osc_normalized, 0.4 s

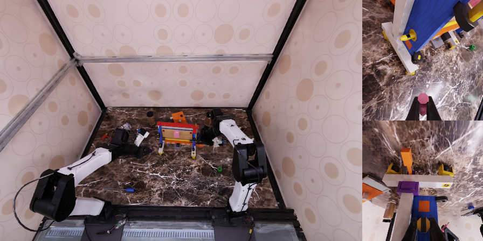R 363 -157 123, 9 53 -84, -99 11 -4, 14. L 298 122 124, 33 -68 -66, -58 -70 43, 11. Camera -121 -72 885, 64 2 -77, 2 -100 -1

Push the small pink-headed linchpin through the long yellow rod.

[0.000, 0.000, 0.000, 0.000, 0.000, 0.000, 0.74, 0.154, -0.064, 0.113, -0.182, -0.286, -0.270, 1.00]
